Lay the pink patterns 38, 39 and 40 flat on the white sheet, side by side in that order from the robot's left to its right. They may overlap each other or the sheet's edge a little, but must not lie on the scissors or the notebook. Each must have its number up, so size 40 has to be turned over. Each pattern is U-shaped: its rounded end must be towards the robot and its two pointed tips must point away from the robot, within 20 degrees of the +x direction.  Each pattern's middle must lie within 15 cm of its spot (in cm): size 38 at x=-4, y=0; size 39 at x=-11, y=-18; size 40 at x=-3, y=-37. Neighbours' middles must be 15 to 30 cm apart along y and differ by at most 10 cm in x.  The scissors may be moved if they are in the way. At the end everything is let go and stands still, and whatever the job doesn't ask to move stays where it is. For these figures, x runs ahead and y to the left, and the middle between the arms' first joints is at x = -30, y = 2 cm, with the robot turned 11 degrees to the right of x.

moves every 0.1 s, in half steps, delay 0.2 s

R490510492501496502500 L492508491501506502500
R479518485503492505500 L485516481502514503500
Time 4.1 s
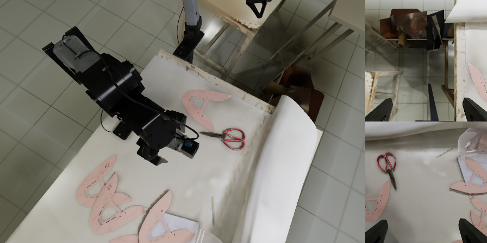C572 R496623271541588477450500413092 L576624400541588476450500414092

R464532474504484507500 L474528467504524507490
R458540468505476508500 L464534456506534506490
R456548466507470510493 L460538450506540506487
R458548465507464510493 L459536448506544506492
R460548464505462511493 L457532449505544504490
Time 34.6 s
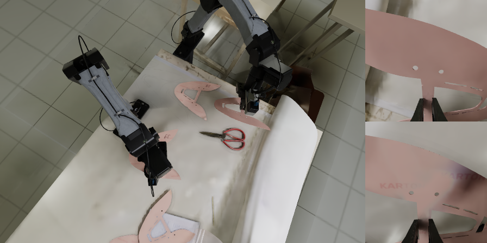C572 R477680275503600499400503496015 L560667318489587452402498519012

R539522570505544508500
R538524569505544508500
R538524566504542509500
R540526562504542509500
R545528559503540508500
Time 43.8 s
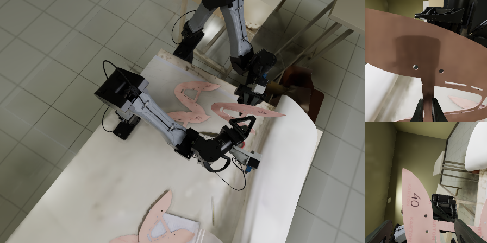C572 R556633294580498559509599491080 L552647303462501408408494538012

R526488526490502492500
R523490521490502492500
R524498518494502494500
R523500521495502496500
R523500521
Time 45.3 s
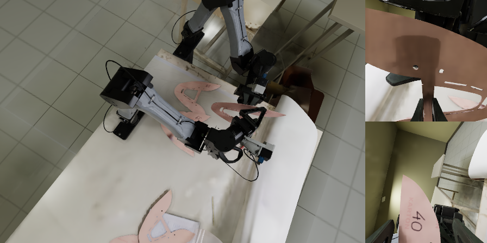C572 R564631300581499559511599487069 L552647303462501408408494538012

R501496502498500497489
R500498500499500498489
R500500500499500498489
R500502500500500500489
R500504500499500503489
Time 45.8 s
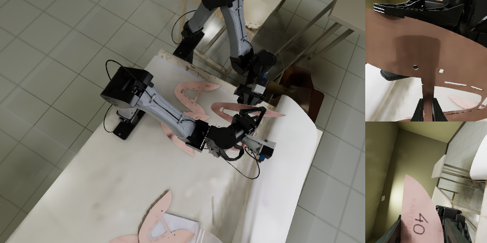C572 R564631300581498559513598486050 L552647303462501407408494538012

R500504500499500503489
R500502500501500502494
R500502500500500500494
R500502500501500502494
R500502500501500502504
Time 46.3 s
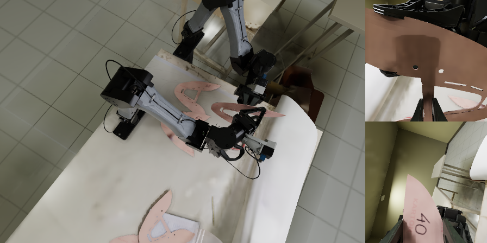C572 R564631300581498559513598485049 L552647303462501407408494538012

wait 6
L500498500499500498524
L500498500499500498524
L500496500499500498515
hold
hold
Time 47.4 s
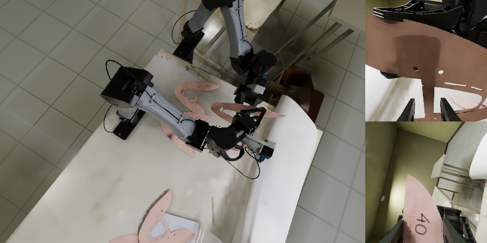C572 R564631300581499559512598486049 L552647303462501407408495538035

hold
R490508495491500501500 L507498514
R482516490483500504500 L514498529
R465524482468500506500 L521498553503498501500
R451514477453498502500 L528496575506496501500
R444494465439494490500 L524484587510490501500
R447476463429492479500 L516476590515484497500
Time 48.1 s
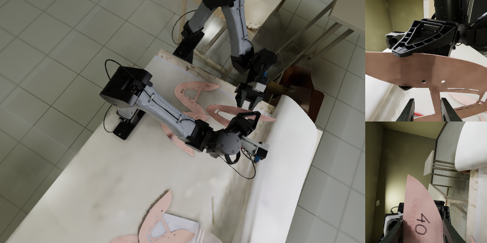C572 R560644300579517559490598484049 L555649308463502407407493536035

R450478461428490478500 L510474592518480495500
R453490461429490482500 L510472589521474491500
R454498456428490485500 L518476586523470487500
R454502456430490488500 L523480586525468486500
R455502453430492491500 L527484585526466485500
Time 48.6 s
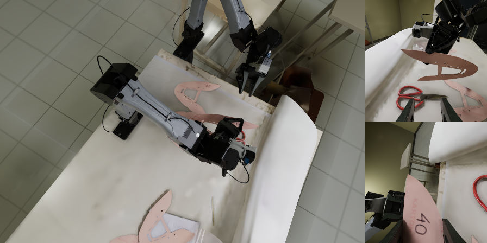C572 R549651295573541555485587454049 L557645326474518405404482523035

R455504453432492494500 L527488585526466485500
R454506451434494498500 L527490585527466487500
R451512451436494501500 L527488585530466488500
R448518453438496504500 L529484584530468488500
R441528457442496509500 L535472582528468484500
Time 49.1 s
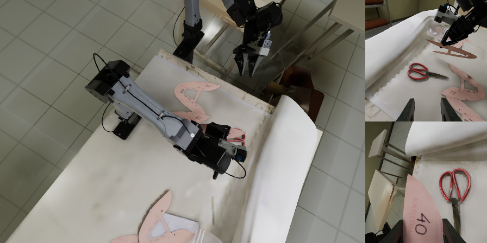C572 R540657287567564537485561422049 L559644346494542410402479497035

R435540459445498514500 L535468582527468482500
R433546460448498515500 L531470585528468484500
R432548458449498517500 L531472587531468485500
R434548457447500518500 L532472589532468486500
R437552458449500514500 L532474589532468486500
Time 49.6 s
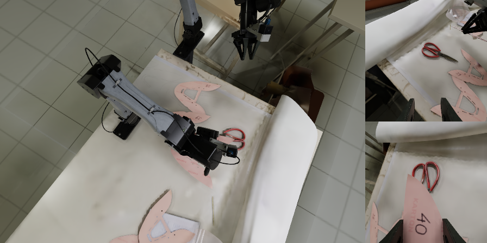C572 R531666282559578518484534408049 L562642362509559420404483476035

R436558461452500515500 L530474590532468486500
R441568469463500512500 L527476592533468488500
R448570475472500511500 L527476592534468490500
R460546483481500508500 L521482565524478489500
R467544486489502505500 L517486537515486490500
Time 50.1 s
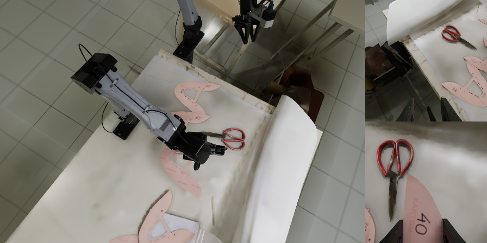C572 R521680276552585496483506402049 L566638380526575439411493454035

R475542488493502500500 L508492519508492495500
R471550493 L504492514505494497500
R473542499 L502492511
R476540499 L501490509
R480536499 L503492508
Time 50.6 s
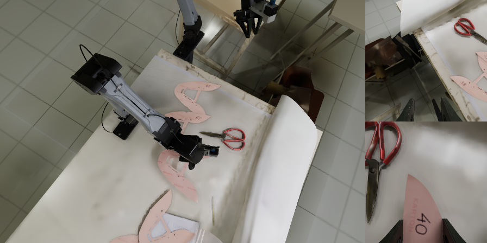C572 R519686275552585492484501401049 L567638383529577444413498451035

R478538500 L502494506
R478536503 L501498504
R479532501
R481530500
R479530501
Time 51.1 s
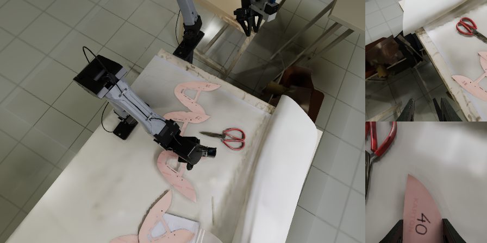C572 R518691274552585491484500401049 L568637384531577445413499450035

R479530501
R481524503
R482518502
R485514503
R484512501
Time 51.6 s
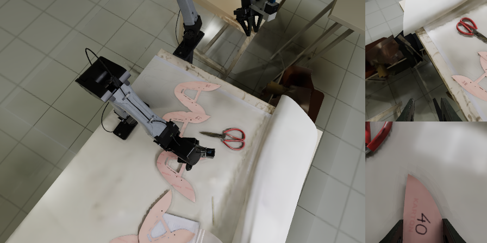C572 R517694274551585491484500401049 L568637384531577445413499450035

R484512501
R485512503
R491508504
R495504503
hold
hold
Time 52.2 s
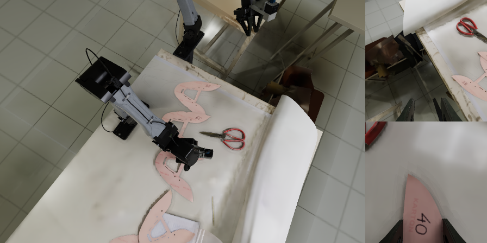C572 R515695274551586491483500402049 L568637384531577445413499450035

R501500504
R501500504
R501500504
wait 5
R499500503502500499516
R499500503502500499516
R502498499500500500510
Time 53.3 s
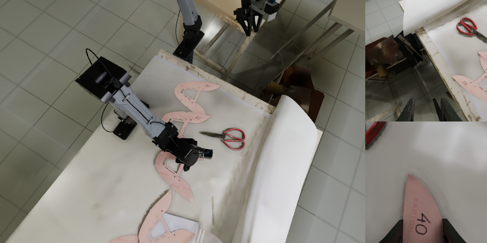C572 R515695275551586493484502401059 L568637384531577445413499450035

R502496492
R502496492
R502496492
R502470492
R502446492
R499398484493504497500
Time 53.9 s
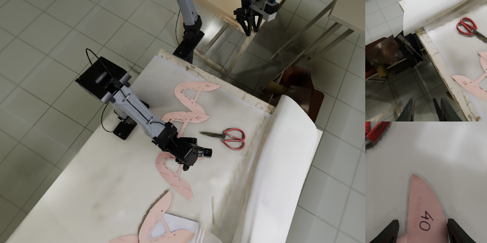C572 R513696277549587496484505401064 L568637384531577445413499450035

R499364477490506495500
R482350469488510493500
R464356466488514496500
R448366467490514499500
R444368470488512500500
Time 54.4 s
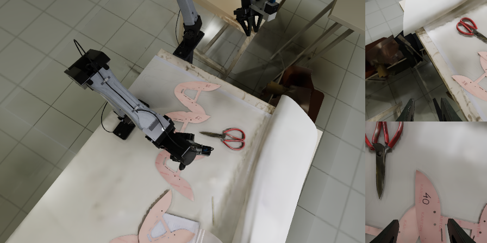C572 R507676276545589496479506403064 L568637384531577445413499450035

R443368471488512500500
R441368472487510502500
R439370473487508502500
R438372474486508504500
R462410479487502502500
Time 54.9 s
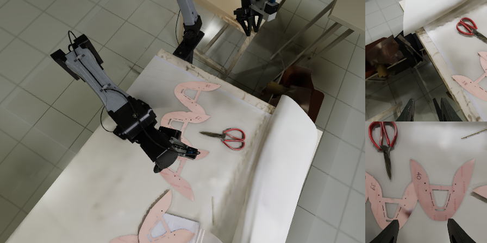C572 R493652273539592493466507406064 L568637384531577445413499450035

R485450481484496498500
R496482491490494499500
R497488495494494502500
R497488495494496502500
R498488494493496500500
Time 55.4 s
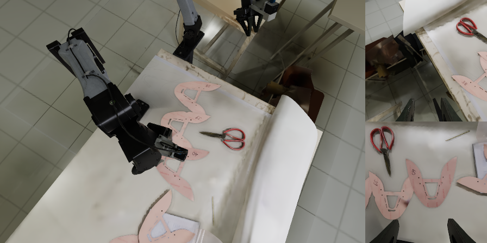C572 R488642271539591489464504407064 L568637384531577445413499450035

R498490494493498500500
R499494496
R499494496
R501494497
hold
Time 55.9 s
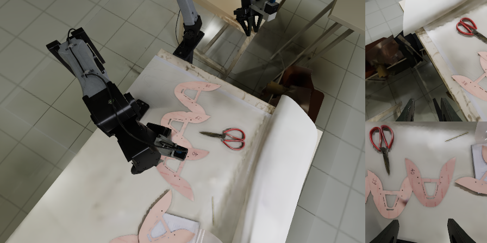C572 R488641271538591487465502406064 L568637384531577445413499450035

hold
hold
hold
hold
hold
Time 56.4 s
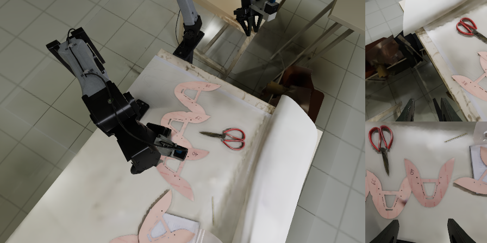C572 R488640270538591487465501406064 L568637384531577445413499450035

hold
hold
hold
hold
hold
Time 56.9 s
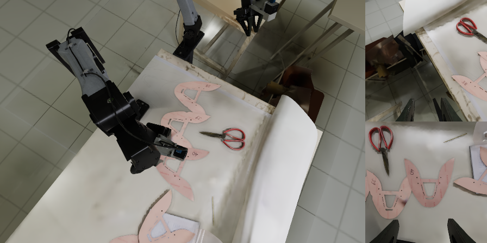C572 R488640271539591487465501406064 L568637384531577445413499450035

hold
hold
hold
hold
hold
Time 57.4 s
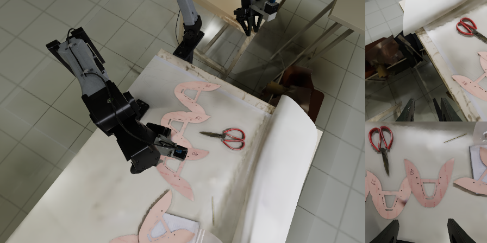C572 R488640270539591486465501406064 L568637384531577445413499450035

done
